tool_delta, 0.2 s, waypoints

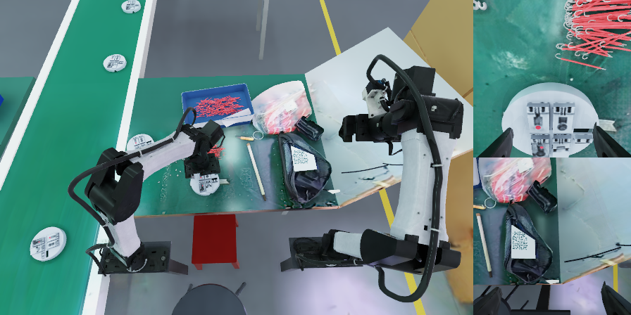R 325 557 365, -2 89 45, 100 1 2, 92. L -125 816 358, 1 100 0, 98 -1 18, 73. Camera 855, -1 89 46, 100 1 0

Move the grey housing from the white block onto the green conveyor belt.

R500500500500500500500 L498497508502498500501
